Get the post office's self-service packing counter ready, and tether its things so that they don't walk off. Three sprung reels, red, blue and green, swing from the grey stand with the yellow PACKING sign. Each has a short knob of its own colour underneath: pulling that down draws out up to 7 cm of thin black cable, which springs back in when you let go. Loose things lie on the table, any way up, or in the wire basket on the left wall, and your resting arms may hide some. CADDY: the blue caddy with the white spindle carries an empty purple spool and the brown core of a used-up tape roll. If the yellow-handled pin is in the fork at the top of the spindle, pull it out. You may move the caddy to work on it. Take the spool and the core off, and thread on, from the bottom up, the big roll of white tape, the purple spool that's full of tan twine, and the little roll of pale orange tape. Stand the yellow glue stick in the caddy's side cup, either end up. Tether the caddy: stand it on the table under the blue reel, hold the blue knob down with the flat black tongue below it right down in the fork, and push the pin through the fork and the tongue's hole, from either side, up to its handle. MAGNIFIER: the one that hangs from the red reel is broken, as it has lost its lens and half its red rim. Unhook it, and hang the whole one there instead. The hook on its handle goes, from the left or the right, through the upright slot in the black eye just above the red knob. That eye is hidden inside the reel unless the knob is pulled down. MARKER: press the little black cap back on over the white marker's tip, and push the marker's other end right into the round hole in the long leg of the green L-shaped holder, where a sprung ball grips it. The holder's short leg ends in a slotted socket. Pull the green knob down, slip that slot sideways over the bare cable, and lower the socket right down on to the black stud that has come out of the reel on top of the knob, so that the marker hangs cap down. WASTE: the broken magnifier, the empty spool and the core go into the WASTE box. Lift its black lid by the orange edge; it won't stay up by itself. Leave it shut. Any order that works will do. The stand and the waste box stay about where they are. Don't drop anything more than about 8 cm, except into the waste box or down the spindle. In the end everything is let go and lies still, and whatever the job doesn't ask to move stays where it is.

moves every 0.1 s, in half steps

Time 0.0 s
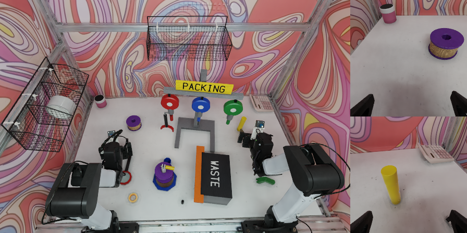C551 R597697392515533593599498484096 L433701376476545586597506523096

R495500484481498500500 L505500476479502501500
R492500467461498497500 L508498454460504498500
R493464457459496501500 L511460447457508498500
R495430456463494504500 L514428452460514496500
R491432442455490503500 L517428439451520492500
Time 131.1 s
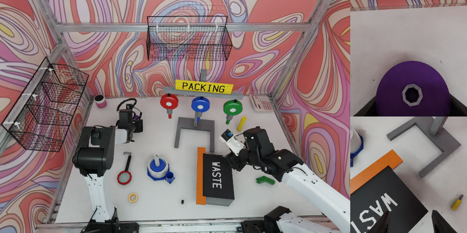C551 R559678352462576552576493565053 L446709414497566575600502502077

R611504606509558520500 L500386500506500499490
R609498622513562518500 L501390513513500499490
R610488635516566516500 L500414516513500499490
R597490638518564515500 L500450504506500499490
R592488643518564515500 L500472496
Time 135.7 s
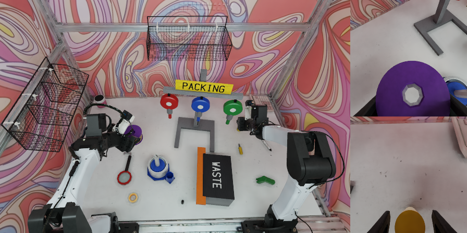C551 R591700409498569572600500502053 L458669367545566560580500440077

R498512501498500501460 L526466438501532497490
R498512501498500501460 L521478453501524497490
R499488487491500501466 L517490467498518497490
R499466470483500499476 L517494474498514497490
R498438478488500500476 L516492479500510496490
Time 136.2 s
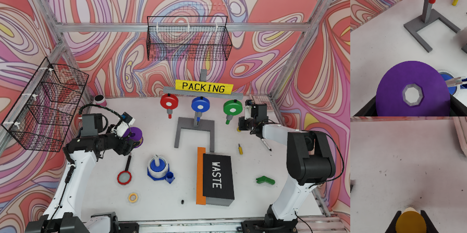C551 R591700409498572570600500502025 L460666362549566556575501434077

R498412489497500499476 L513494483502510496490
R498412501507500500490 L513492483502508496490
R496428505509500499490 L513494483502508496490
R498460497 L511496487500508496490
R497476490 L508502490498506497490
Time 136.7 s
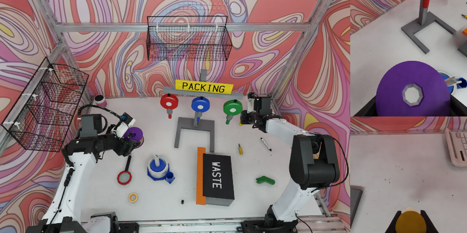C551 R591690411499570571600500502025 L461664361552565556573501431077

R497478490 L505508492
R496476493 L501506497
R496474493 L500506500
R496474493 L498506501
R497474495 L498506501
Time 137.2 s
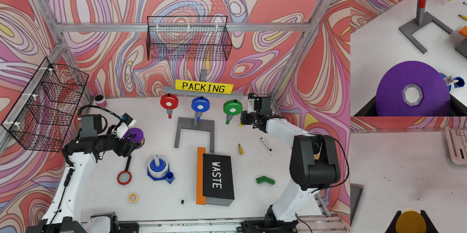C551 R592689410499571571600500502025 L461664360553564555572500430077

R499478498 L498506501
R500488500 L498506501
L500506500
L500504500
hold
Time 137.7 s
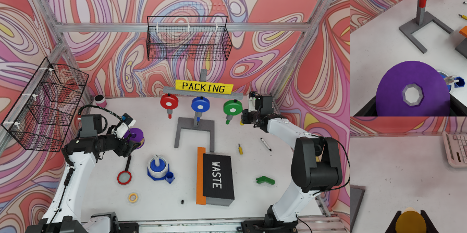C551 R592687410499570572600500501025 L461665360553565555572500431077

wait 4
L520514498500484500490
L541524494500470500490
L574520475504476500490
L587498470514482496490
L578492470517494497490
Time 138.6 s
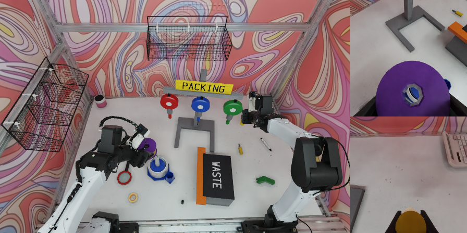C551 R592687410499570572600500501025 L474672353552567553573498431077

L568500469514502496490
L534498491511498498490
L510492506508492498490
L496492514506490499490
L494492513506490499490
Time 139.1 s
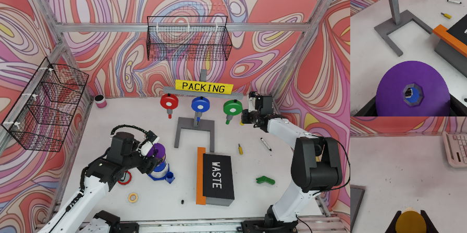C551 R592687410499570572600500501025 L483673347556564553570499428077

L494492513507492500490
L494492510505492501490
L496492509505494501490
L497492506
L499492505
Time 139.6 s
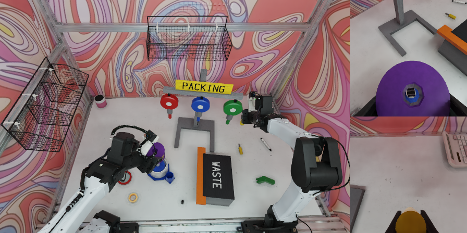C551 R592687410499570572600500501025 L482673348553564556572500431077

L500492504
L501494502
L503496501
hold
hold
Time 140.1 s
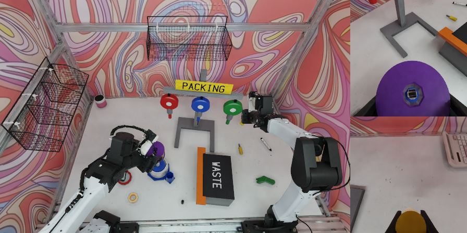C551 R592687410499570572600500501025 L482672349553563557572501431077

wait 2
L502512499498502501490
L503524501496502500490
L503532501
L503534501
L503536501
L501540502497500502490
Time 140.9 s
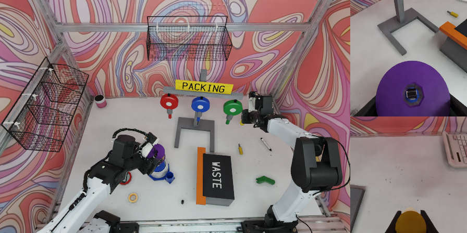C551 R592687410499570572600500501025 L483677349553563556572500431077

L501550502
L499560503
L498566501
L499566503
L499562503
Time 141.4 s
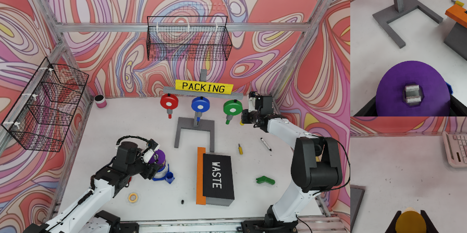C551 R592687410499570572600500501025 L483688349553564555572500431077

L501560502
L500540504503500498490
L501520506506500499490
L501504506
L501500506
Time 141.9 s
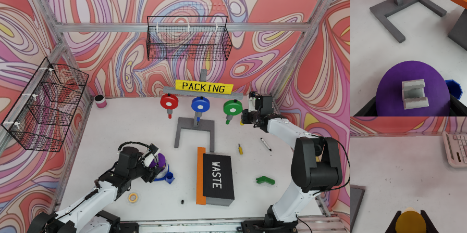C551 R592687410499570572600500501025 L483696349553563556572501431077

L500500504
L499504503
hold
hold
hold
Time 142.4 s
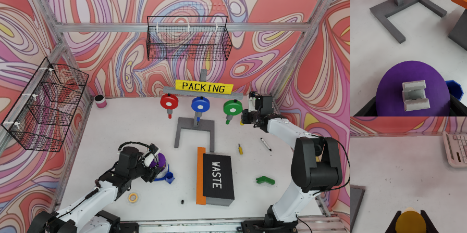C551 R592687410499570572600500501025 L483696349553563556572501431077

hold
hold
hold
R492502456486488499490 L500498500500500500517
R486504413474476499490 L500498500500500500517
R467456389478466499490 L495490487498504501516
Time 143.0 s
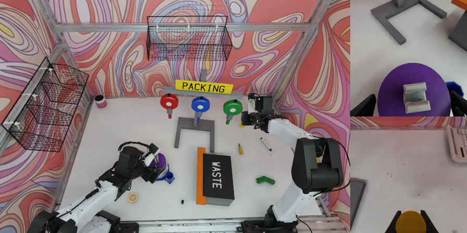C551 R591688407497572569600500504025 L483696349553563557572501431092

R450402381488460500490 L488486472494508501500
R446370381498458501490 L486478464494510501500
R444372377498458501490 L484476465492508502500
R439392373494456501490 L482490455484508505500
R435404371492454502490 L479502445476506507500
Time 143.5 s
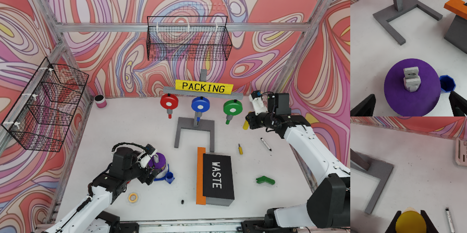C551 R583664386482572567596499527025 L480691346554562557571502430093

R431414367492454502490 L466490439471498510473
R427420364494452501490 L453474437470492513473
R416428369498452501490 L442482421462484522485
R410438372501450502490 L430508402452478533500
R403470379499452498490 L422540379440476540500
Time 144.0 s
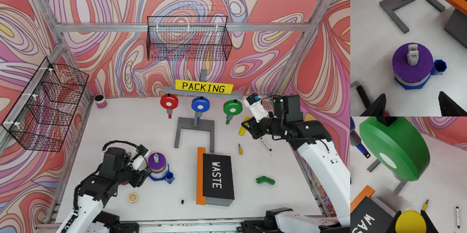C551 R568648366464569562586498552025 L472684337544572554576501435067

R401496387496452498490 L413552368435472543500
R386510402501452502490 L413546372438472541500
R381522417505454504490 L415538376442472539500
R373544431504452502490 L430528402452476533500
R368552446505452504490 L444520424462478527500
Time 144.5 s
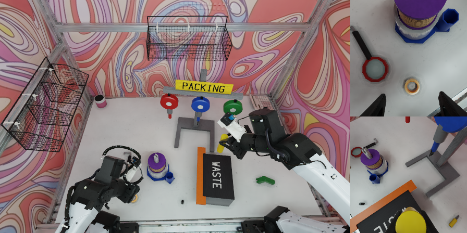C551 R543651347443568546561497579025 L460690321522590537584501446067

R368562453506450506490 L460540444468484521500
R367570456506446506490 L472560456471488517500
R374578463506448506490 L478566459473492514500
R377578468504450507490 L479562461474494511500
R391582476503454505490 L485534471483494507500
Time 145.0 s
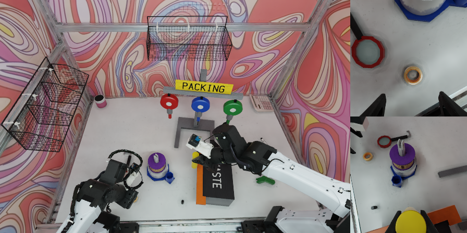C551 R521668340434570527536498593025 L457698317514595528586502450067

R400582480502458503490 L489518477487496505500
R418560488499468503490 L490512478489496504500
R430540492498474504490 L487512475487496505500
R452514493499482505490 L488514472487498505500
R465490495500486507490 L488514472485498506500
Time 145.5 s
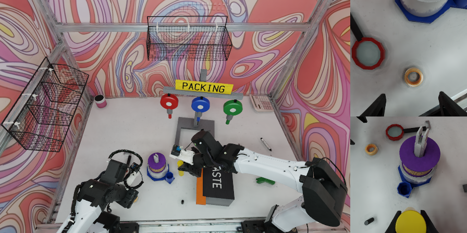C551 R507686340434574514521500598025 L457699317514595528587502450067

R475476494501490509490 L488512472485498506500
R482476492501490509490 L489510477489498504500
R487484489500490507490 L493506483492498502500
R490488487499492505490 L497504490
R492488486499492503490 L498500497
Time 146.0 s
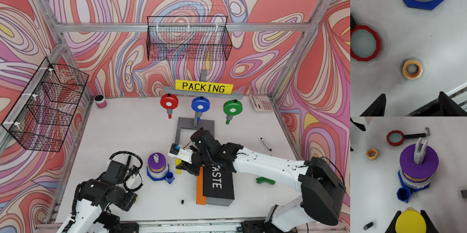C551 R505684340431572514520500598025 L456700314512597523587501451066

R492490486499492503490
R493492488499492503490
R495492491
R499494494
R501496497
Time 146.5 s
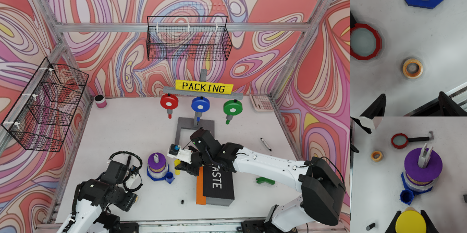C551 R504683339430570511516500599025 L455701314511597522587501451066

hold
hold
hold
R474498506501508502490
R445494516504512507490
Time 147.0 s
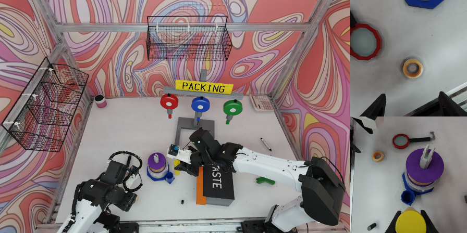C551 R502682338429570511515500599025 L455701314511597522587501451066

R444518512503512505490
R462546511500512500490
R485544509500508500490
R491532508503502501490
R497522506
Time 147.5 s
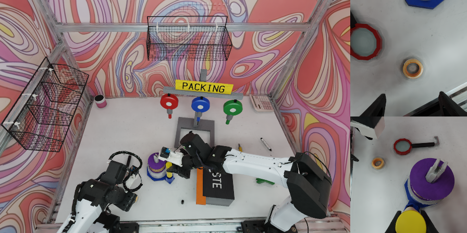C551 R495686338428569511515501599025 L455701314511597522587501451066

R499518505
R502520503
R502520503
R504520502
R504514502
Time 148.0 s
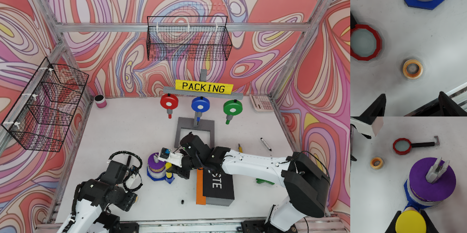C551 R495688338428569511515500599025 L455700314512597523587501451066

R502506503
hold
hold
hold
hold
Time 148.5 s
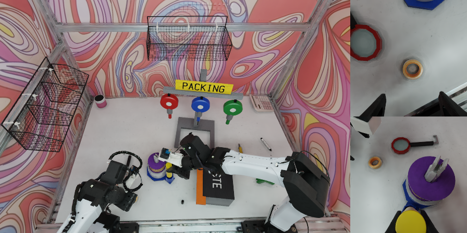C551 R495688339428569512516499599025 L455700314512597523587501451066

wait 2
R502508499
R503516501
R503524501
R501528502
R499532503
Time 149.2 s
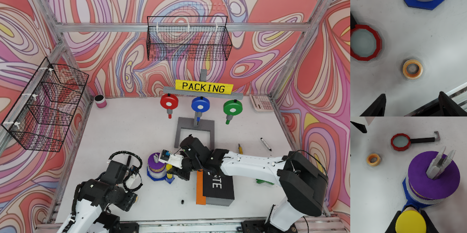C551 R496692338429569512516500599025 L455700314512597523587501451066

R498536504
R498536504
R498532504
R498518504
R498506504
